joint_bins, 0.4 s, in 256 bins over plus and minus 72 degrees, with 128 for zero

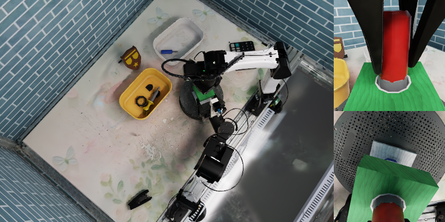R joints 42 96 93 -87 -1 53, 220 -107 185, -2 1 -100, -19 -98 0, 26. L joints -80 115 38 78 -52 0, 196 -92 137, 87 -49 1, -49 -87 1, 72. Camera 72 344 1417, 17 -21 -96, -79 -62 0

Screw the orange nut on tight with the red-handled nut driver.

128 128 128 128 128 208 0 128 128 128 128 128 128 84
